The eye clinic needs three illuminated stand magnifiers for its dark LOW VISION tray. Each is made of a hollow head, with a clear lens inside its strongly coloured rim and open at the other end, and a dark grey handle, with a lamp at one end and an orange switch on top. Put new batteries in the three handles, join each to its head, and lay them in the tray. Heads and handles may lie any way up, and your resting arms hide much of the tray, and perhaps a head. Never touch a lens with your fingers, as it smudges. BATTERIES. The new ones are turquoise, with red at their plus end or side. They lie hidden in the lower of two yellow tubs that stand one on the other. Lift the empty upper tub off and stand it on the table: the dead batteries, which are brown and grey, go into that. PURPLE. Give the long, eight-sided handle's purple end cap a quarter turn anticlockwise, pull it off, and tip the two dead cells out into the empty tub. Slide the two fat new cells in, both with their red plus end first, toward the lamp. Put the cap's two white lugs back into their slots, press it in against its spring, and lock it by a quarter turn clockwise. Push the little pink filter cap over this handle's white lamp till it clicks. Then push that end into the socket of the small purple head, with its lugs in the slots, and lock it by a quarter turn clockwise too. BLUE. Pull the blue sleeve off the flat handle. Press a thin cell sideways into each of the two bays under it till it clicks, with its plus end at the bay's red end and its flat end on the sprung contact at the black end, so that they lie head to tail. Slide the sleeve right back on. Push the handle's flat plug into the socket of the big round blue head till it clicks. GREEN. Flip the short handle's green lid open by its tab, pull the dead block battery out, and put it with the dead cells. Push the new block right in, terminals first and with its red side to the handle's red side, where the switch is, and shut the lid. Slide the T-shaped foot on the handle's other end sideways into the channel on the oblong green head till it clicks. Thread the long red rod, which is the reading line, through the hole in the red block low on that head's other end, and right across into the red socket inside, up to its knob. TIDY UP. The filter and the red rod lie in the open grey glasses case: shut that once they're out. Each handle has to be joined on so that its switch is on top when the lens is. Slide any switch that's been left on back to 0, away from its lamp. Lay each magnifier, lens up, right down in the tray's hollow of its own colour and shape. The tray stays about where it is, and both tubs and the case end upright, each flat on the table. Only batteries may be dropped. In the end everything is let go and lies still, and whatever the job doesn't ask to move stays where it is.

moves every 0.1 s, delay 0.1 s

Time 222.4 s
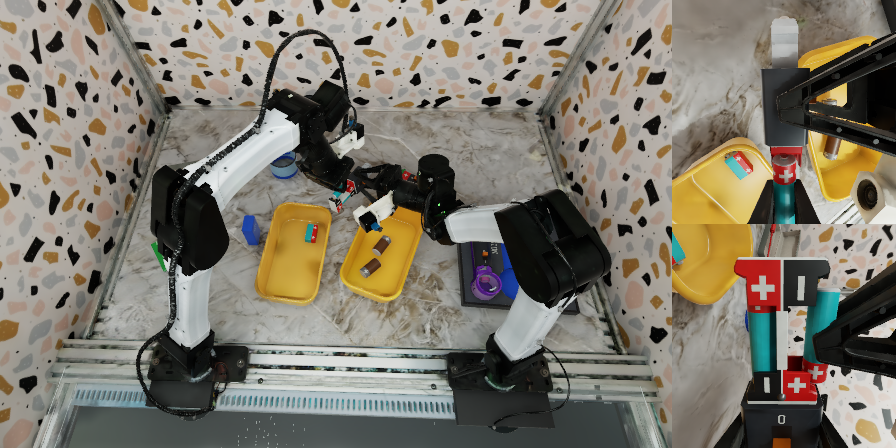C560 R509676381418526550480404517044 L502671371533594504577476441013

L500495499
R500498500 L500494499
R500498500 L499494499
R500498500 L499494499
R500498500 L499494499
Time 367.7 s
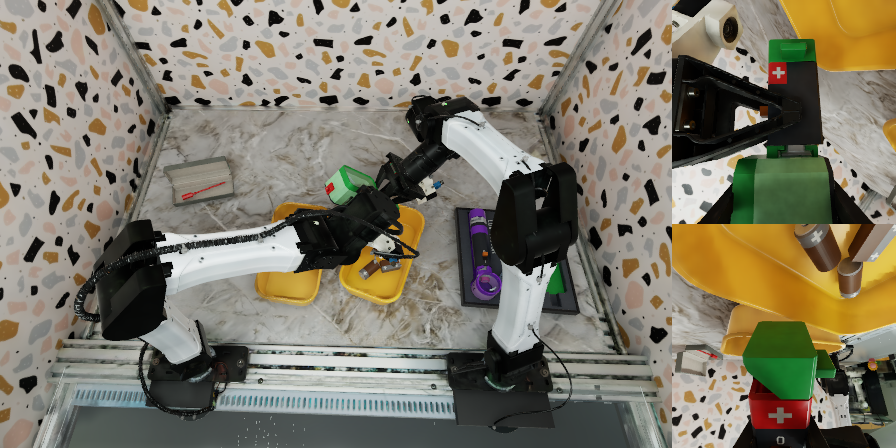C560 R518673363434571477527494404027 L513663359523551583434571474056

R495500513505502503490 L511504486495507500490
R495500515506502503490 L513505485494508500490
R495500515506502503490 L513505485494508500490
R494500517507502504490 L515505483494509500490
R494500519508502504490 L517505481493511499490
R494500521508502504490 L519506479493513499490
R493500523509502504490 L522506477492514499490
R493500523510503505490 L522506476492515499490
R493500526511503505490 L522507476491516498490
R493500528512503505490 L521508475490518498490
R493500529512503505490 L520508475491514498490
R493500529512503505490 L519509474491509499490
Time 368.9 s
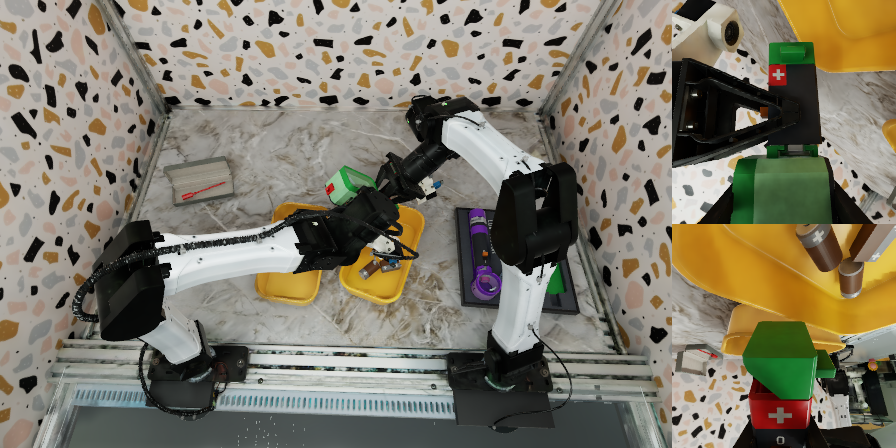C560 R518673363434571477527494404027 L513663358524552582434571475056

R493500529512503505490 L522511473491508500490
R493500529512503505490 L525511473490508500490
R494501530512504505490 L526509475488512499490
R494501532513504505490 L527508478487516497490
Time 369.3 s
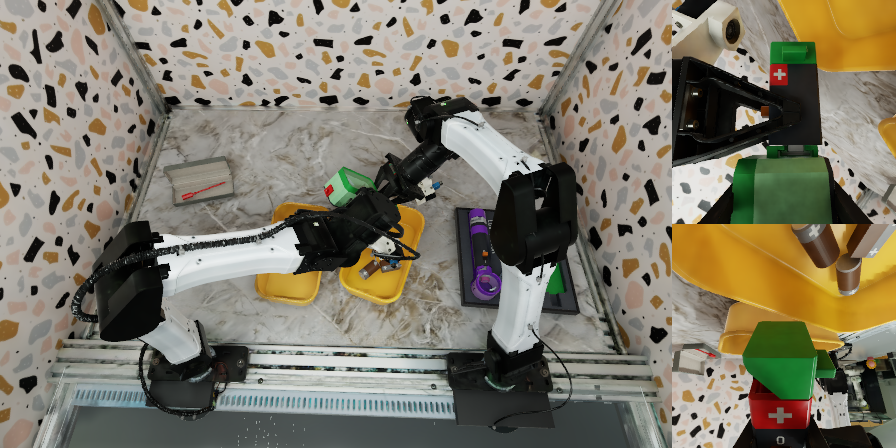C560 R517672362433570476528493404027 L513663357522552583435571473056

R494501532513504505490 L526506479491515497490
R494501533513504505490 L527504480495514497490
R494501535514504505490 L528505478496514498490
R493501537515504505490 L529507476497514498490
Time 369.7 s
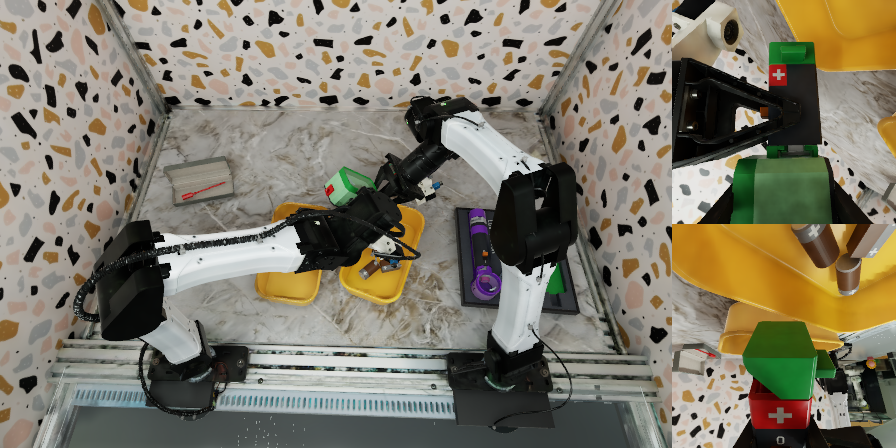C560 R517672362433571476528493404027 L513663357522552582434570473056

R492501538516504506490 L530509474498515498490
R492500540517504506490 L532509472495516498490
R492500542518505506490 L533511470492517497490
R492500544518505507490 L535512467490519497490
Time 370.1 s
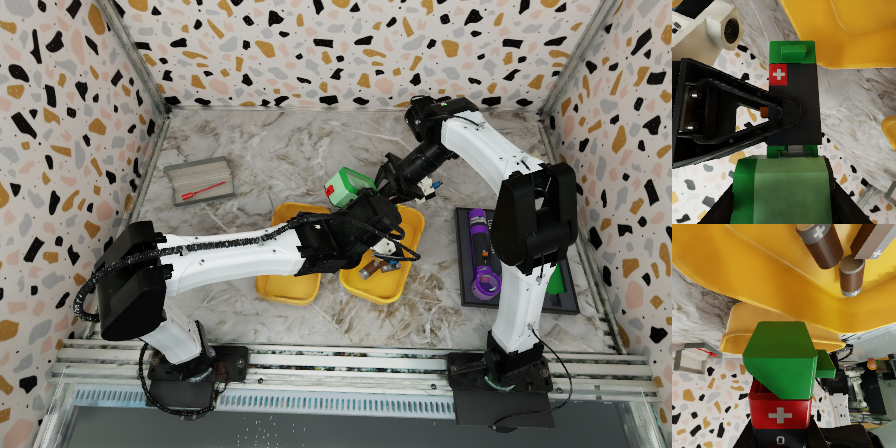C560 R517672362433571477528495404027 L513663358521550584434571475056

R491500546519505507490 L537513465488520497490
R500500500500500500490 L500500500500500500490
hold
L502501498
R500500503 L503501497
R499500503 L503501497499502500515
R499500503 L503501497499502500515
R500500503 L502502497499501500512
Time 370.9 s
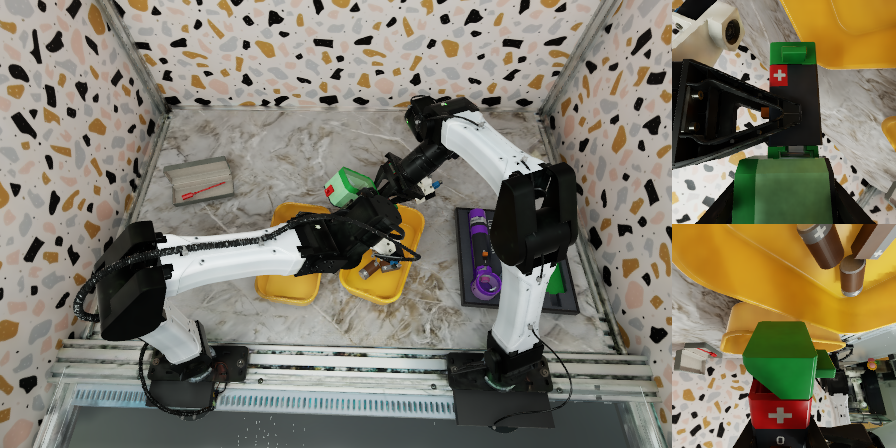C560 R517672363433571477528496404027 L513663357522550584434571475063

L496503499
R501501498 L490501495499497503500
R501501498 L486499488498496504500
R501501498 L480491477497496505500
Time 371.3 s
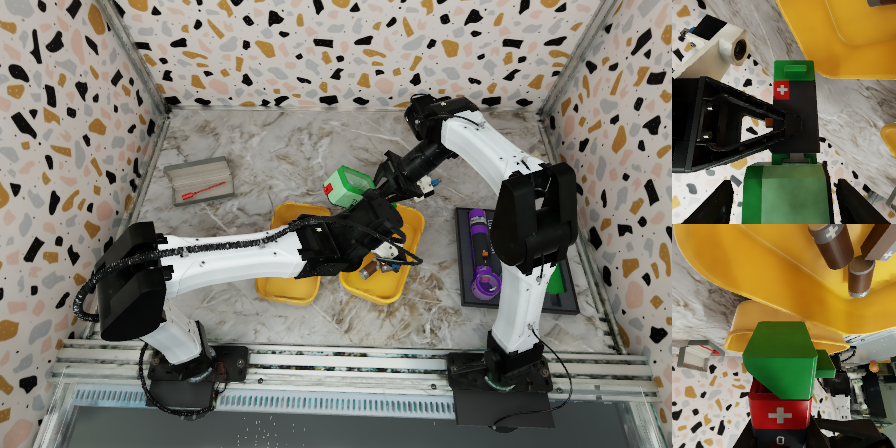C560 R517672364433571478528497404027 L514663355524551583434571475069

R501501498 L474484470497495506500
R501501498 L465470476495493504500
R501501498 L458460486494491502500
R501501498 L452451502492487497500
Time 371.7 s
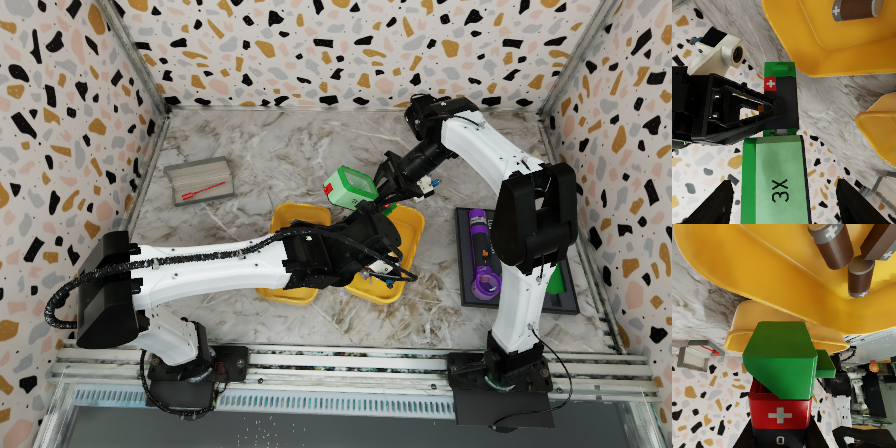C560 R517672364433571478528497404027 L510658346524555580434569472069

R501501498 L449452511490486494500
L443472520488484492500
L441493522486485490500
L438518522484485491493
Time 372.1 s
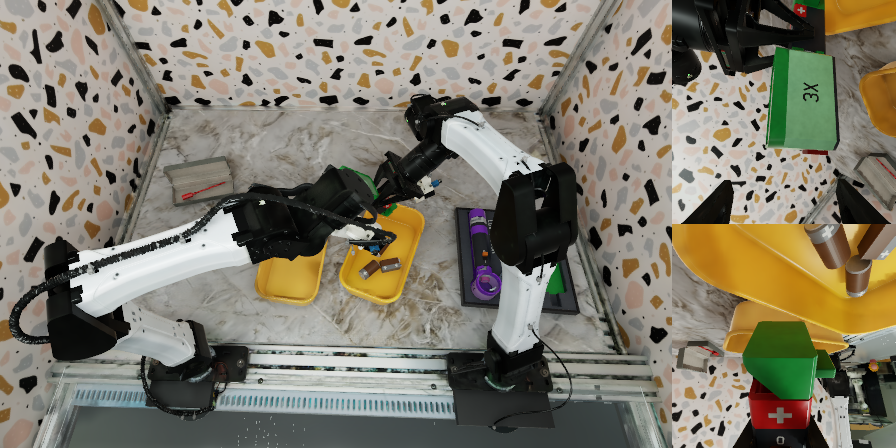C560 R517672363433571478528496404027 L497642351520558579448575458069

L437532522483486490493
L436541521482486491489
L438541521483486490493
L441537522484487488489
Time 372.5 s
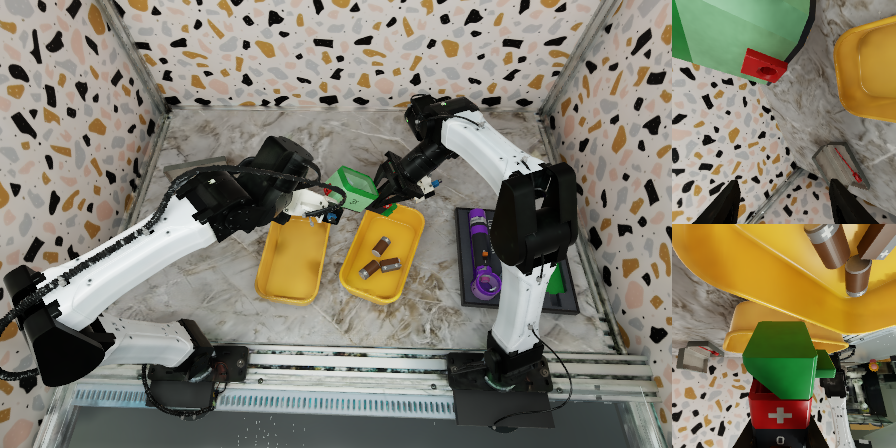C560 R517672363433571478528496404027 L475650360511569572466570438058

L441535523485487487492
L441535523485487488488
L441535522486488488492
L441539522484488488489
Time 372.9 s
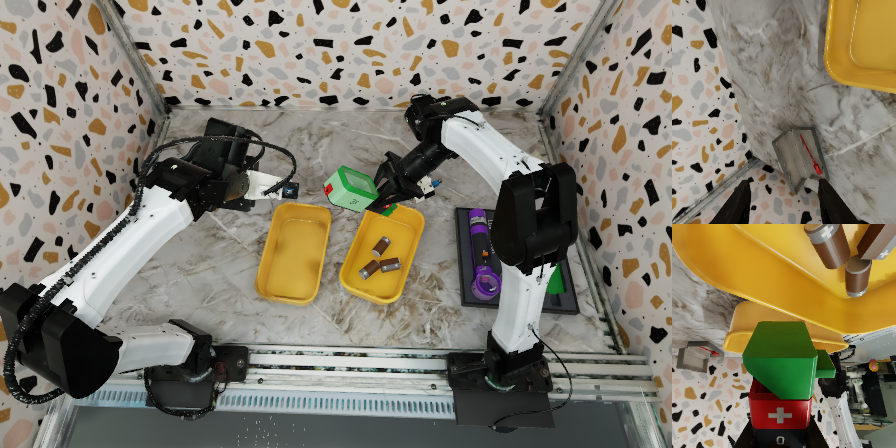C560 R517672363433571478528496404027 L453659370505577563490563423044

L440544522483487488492
L439545521482487488488
L440540521483487488492
L439533523484486487489
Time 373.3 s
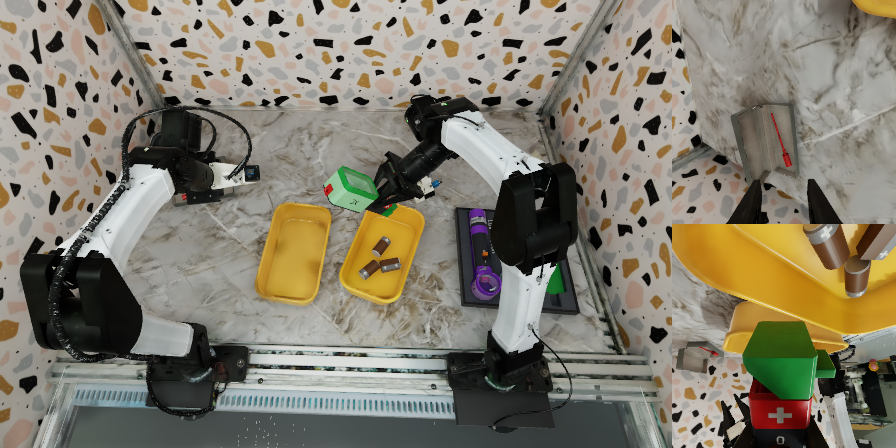C560 R517673363433571478528496404027 L431673377503587549513548413029

L439531521484485487493
L441534519485486487493
L443536516485487488500
L457536512488490490500
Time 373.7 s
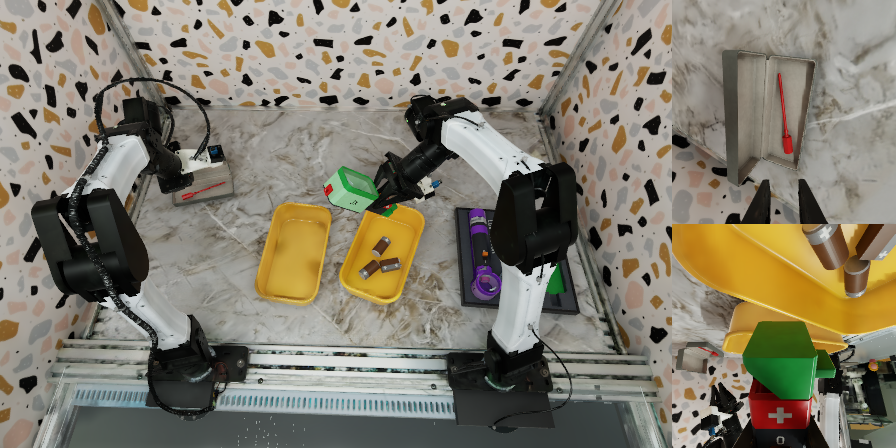C560 R517673363433571478528496404027 L410682388503592539535535413019

L469534509490493493500
L487528500492498494500
L497523496494500495500
L501515495495500496500
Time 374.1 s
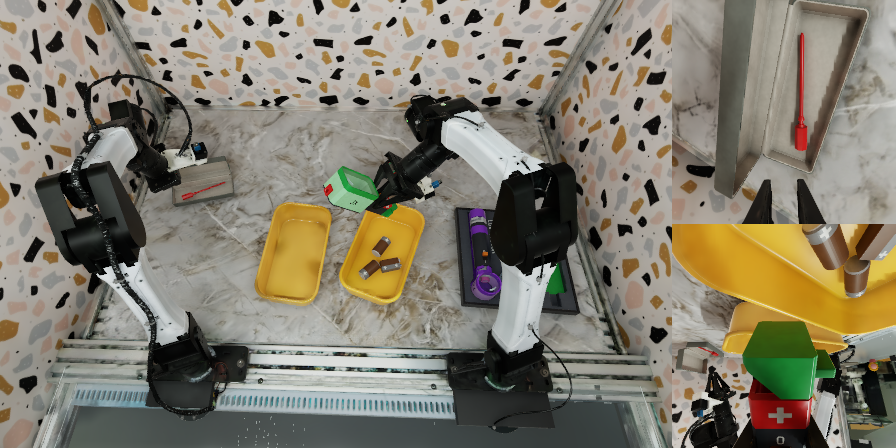C560 R517673363433571478528496404027 L400691393505594533543528414018

L500511494496500497500
L500512492495500497500
L500512492494500496500
L501513491494500496500
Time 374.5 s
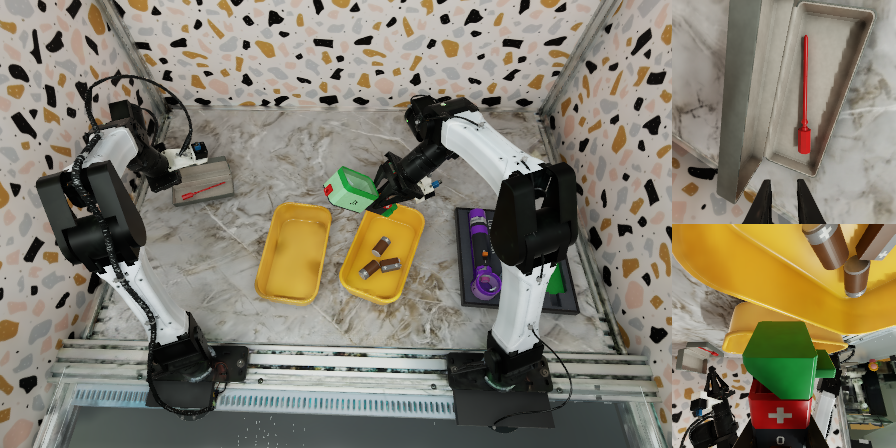C560 R517673363433571478528496404027 L400691394505594534543529414018

L501513491494500496500
L501511491495500497500
L500507493496500498500
L500503495497500499500
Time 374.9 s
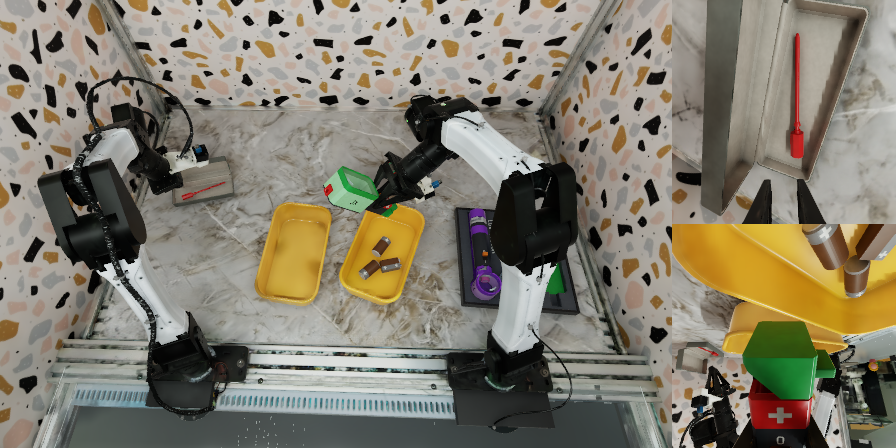C560 R517673363433571478528496404027 L400693393507595531544525414018

L500502497
hold
L499498501
L499497502
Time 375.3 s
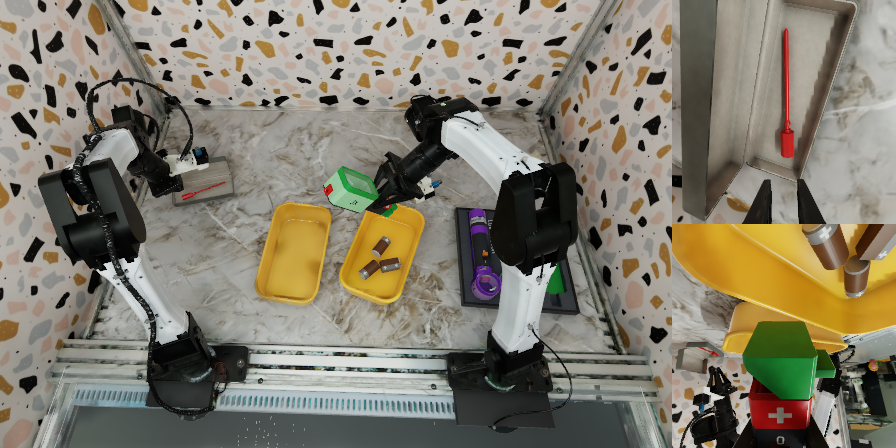C560 R517673363433571478528496404027 L401695391508596528544522413018

L499497502
L499497502
L499498502
L499498502
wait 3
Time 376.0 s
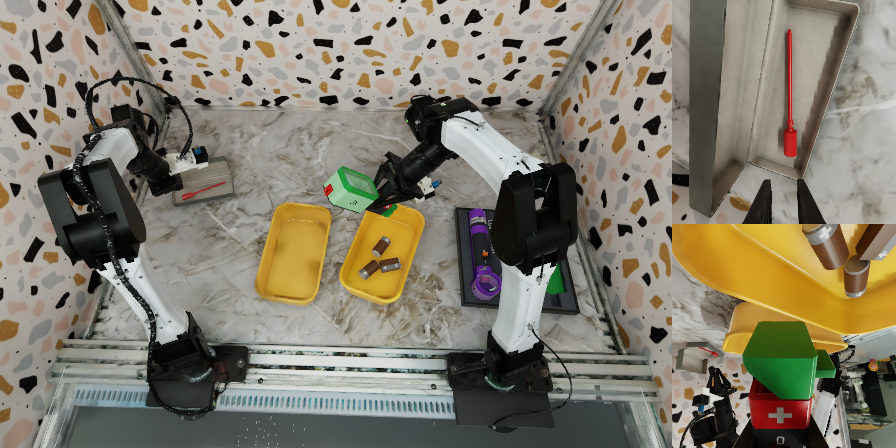C560 R517673363433571478528496404027 L400694392508596529544522413018

hold
L499503503501500501500
L498506505502500501500
L497513508
L497520508501500502500
L498521505
L499521501
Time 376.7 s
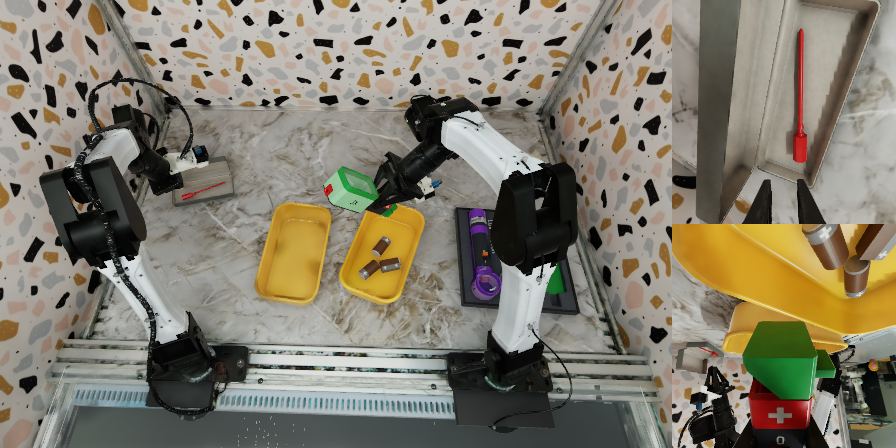C560 R517673363433571478528496404027 L400696394507595531544525414018

L500519499
L501519498
L501518498
L502518497
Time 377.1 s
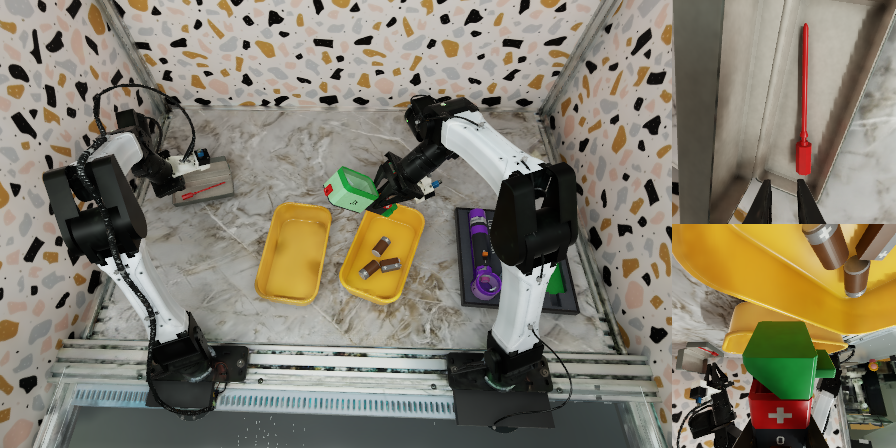C560 R517673363433571478528496404027 L399700395507595532544526414018

L502517496497500500500
L503517495
L503516494497500500500
L503514494
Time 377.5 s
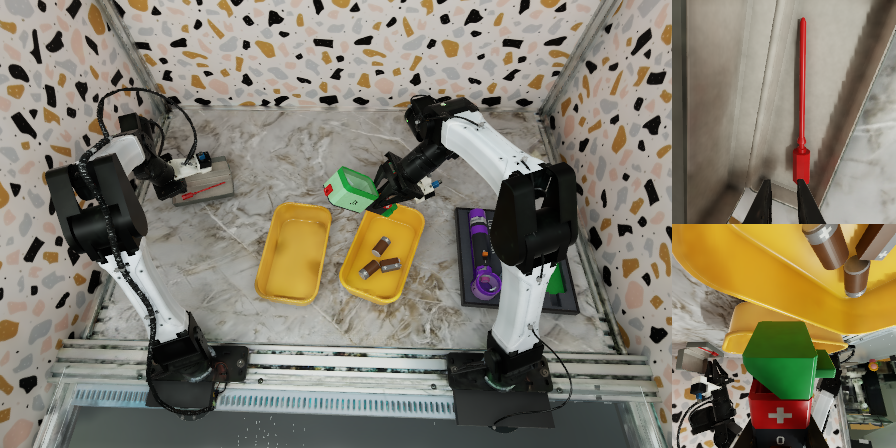C560 R517673363433571478528496404027 L399702395507595531544525414018

L503512494
L503510495
L503509496
L503509495
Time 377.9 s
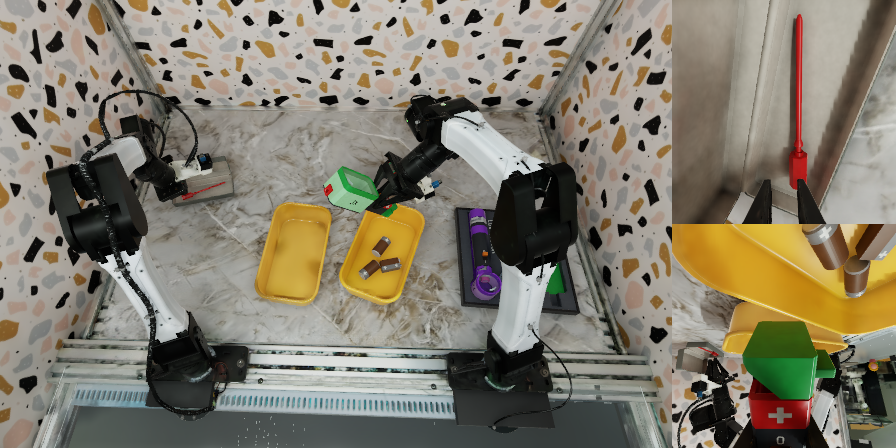C560 R517673363433571478528496404027 L399703395507595531544525414018

L503509495
L502508495
L500504498
L499502499
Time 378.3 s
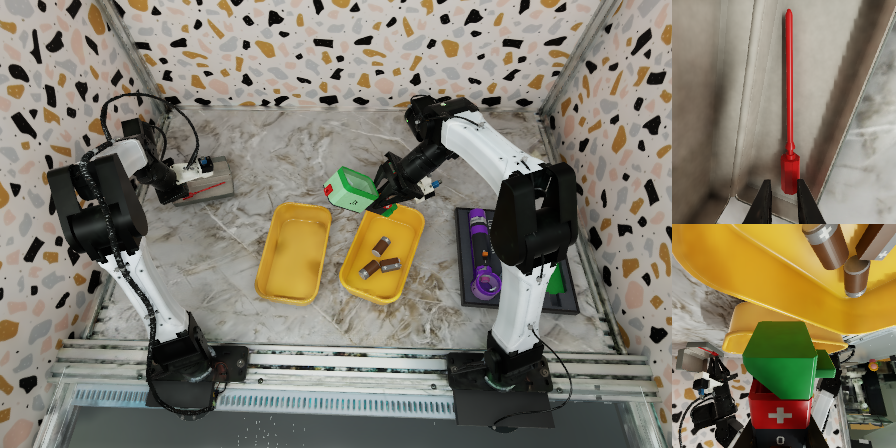C560 R517673363433571478528496404027 L400705394507595529544524413018

hold
hold
hold
hold
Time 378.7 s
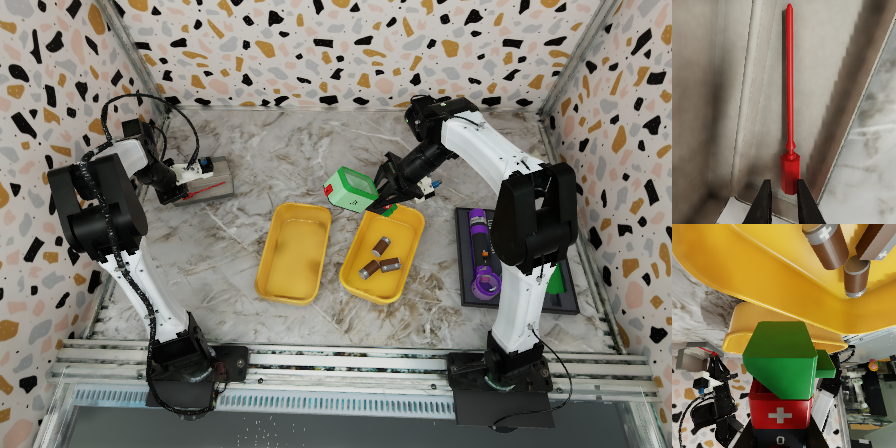C560 R517673363433571478528496404027 L399705394506595529544524413018

L501501499499500500504
hold
L501501498
L502501498
L502502498
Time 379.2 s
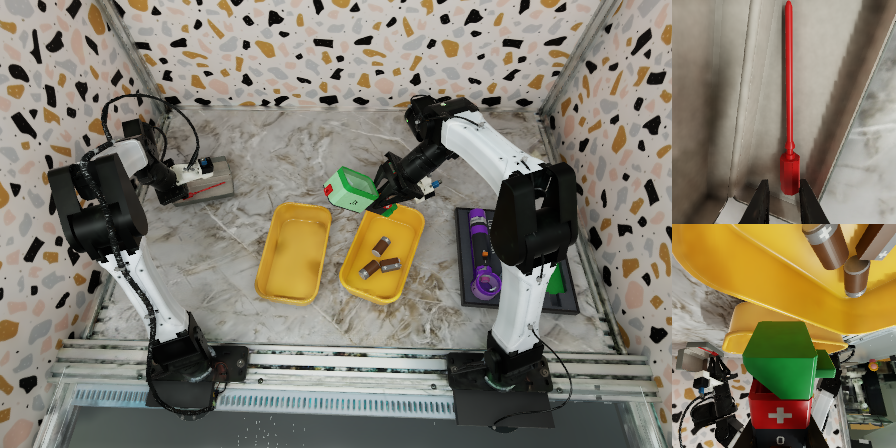C560 R517673363433571478528496404027 L399706393506596529544523413021

L502502499
L501503501
L501504503
L501506503
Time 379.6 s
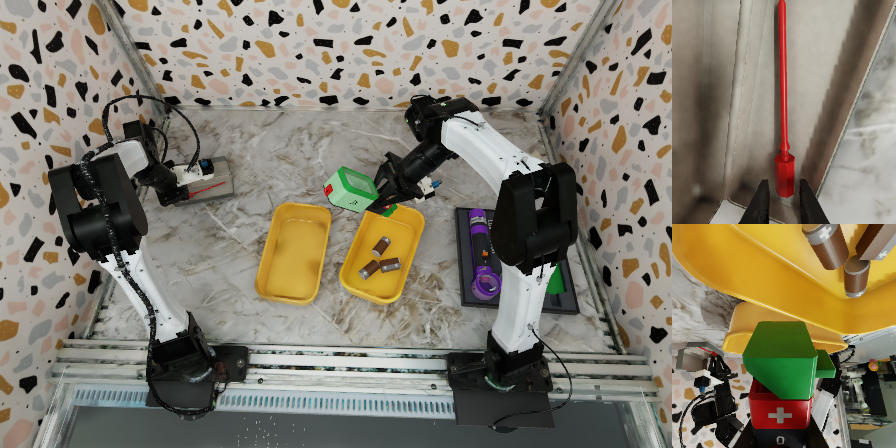C560 R517673363433571478528496404027 L399706393506596528544523413021

L502506503
L502504503
L503503502
L503503501
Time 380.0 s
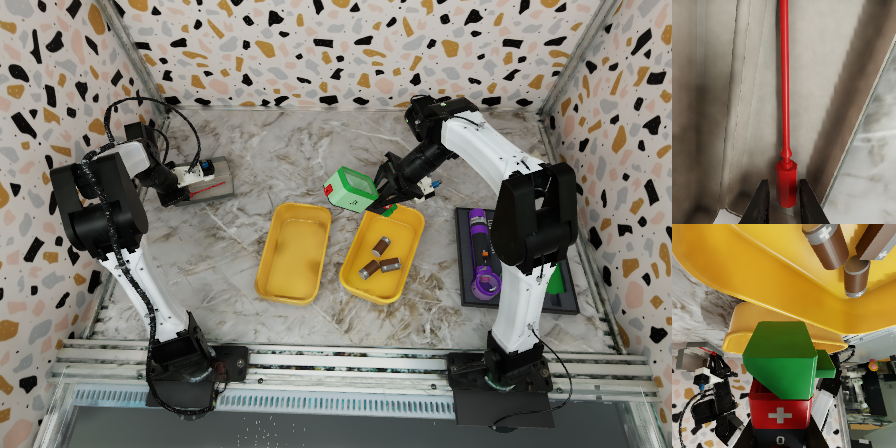C560 R517673363433571478528496404027 L399708393506596529544523413021

L503502500
L503502500
L503501500
L503501500
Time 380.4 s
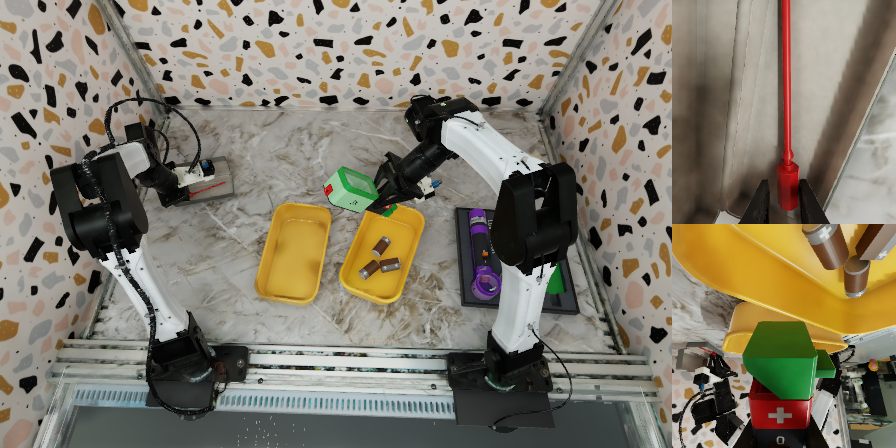C560 R517673363433571478528496404027 L399708394506596529544524413021

L503501500
L503501499
L502501499
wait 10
R501499511508503497490 L501500500501501497500
R502499521515505493490 L502499501503502495500
R505490536528510489490 L502499501505503492479
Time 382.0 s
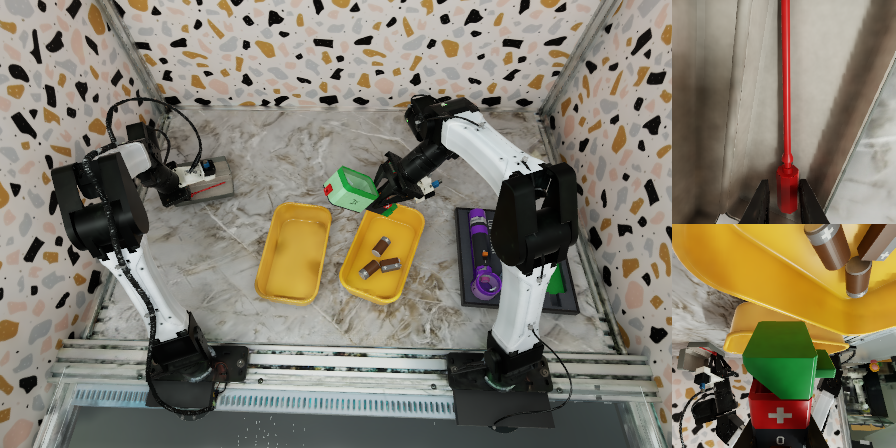C560 R517673364433572480527498404027 L400708394506595529544524413021

R507482548538513486490 L501498501507504489479
R509474555546516484490 L498497502507504491488
R508469560550517484490 L497498501506503492488
R507473563553518484490 L496499500504502496488
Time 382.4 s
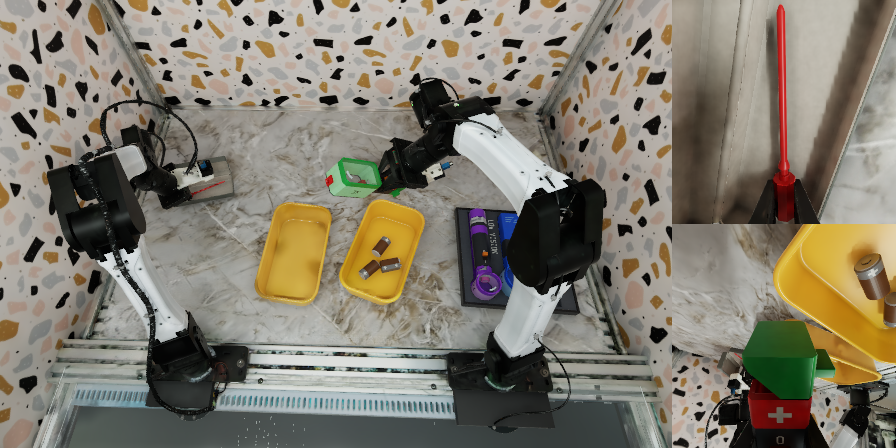C560 R521667373443581511518525405027 L401709394515593532545523414013

R508476566554519485490 L496499499502502497490
R508483563552519485490 L497497498
R507483560551519487490 L497496496
R504485549542514490490 L498489493499501498490
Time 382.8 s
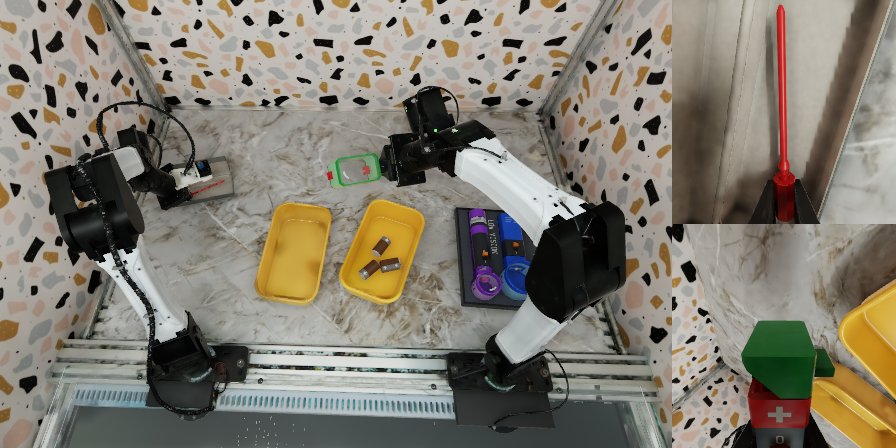C560 R524667383461578548515557419027 L401709394518593533544523413013

R501484539534510493490 L498482490498500498490
R499479530525507496490 L501469488498500498490
R498477523519504499490 L503457487497500498490
R497476519516503500490 L514445487
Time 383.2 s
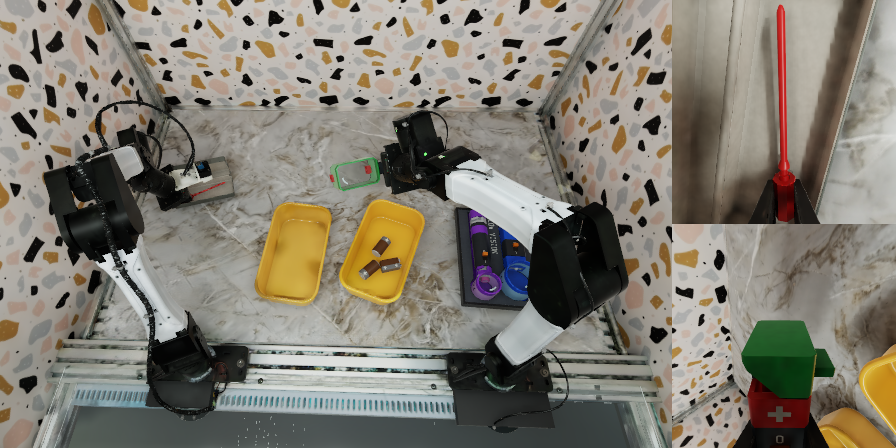C560 R525671387472572564517569430027 L402708391520594529545518412013

R497477517514503500490 L522436492501500500490
R497477517513503500490 L538436491502500500490
R497477517513503500490 L552440490501501500490
R496477517513502500490 L559445487499501499490
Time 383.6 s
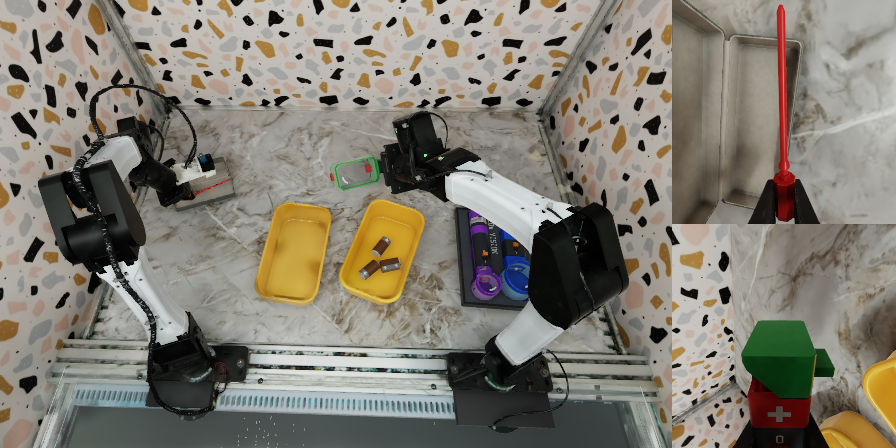C560 R525671388472571565517570431027 L411695385522594524544512411013

R496477517513502501490 L560450482498500499490
R496478516512502501490 L558453480497500499490
R497480514510502502490 L557452481497499500490
R498484511508502502490 L557450483498499500490
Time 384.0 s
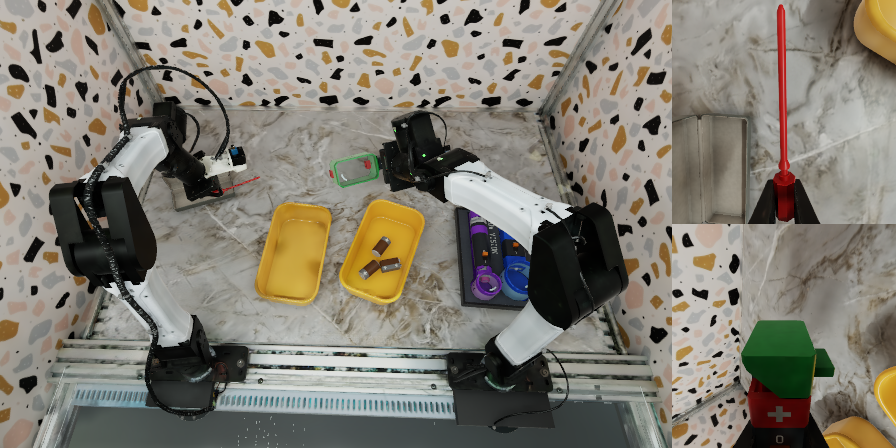C560 R525669390473568569517573434027 L433684379526595517539506408013

R498487507505501502490 L556448485500499500490
R498491504503501501490 L554449488502499499490
R498495502 L552451491503500499490
R498497501 L543458499505500499490
